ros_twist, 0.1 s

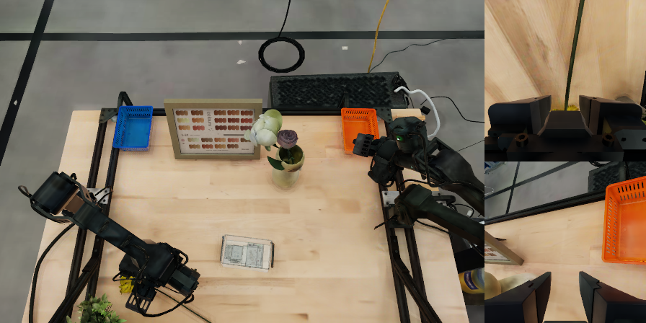R 165 -319 182, 57 48 -67, 10 -84 -53, 26. L -202 265 35, -24 36 -90, -90 26 35, 32. Camera -275 -10 1047, 40 2 -91, 1 -100 -1

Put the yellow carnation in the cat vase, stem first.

right_twist: {linear: {x: 0.000, y: 0.000, z: 0.000}, angular: {x: 0.00, y: 0.00, z: 0.00}}
right_gripper: {position: 0.026}
left_twist: {linear: {x: 0.006, y: -0.001, z: 0.002}, angular: {x: 0.00, y: 0.00, z: 0.00}}
left_gripper: {position: 0.031}
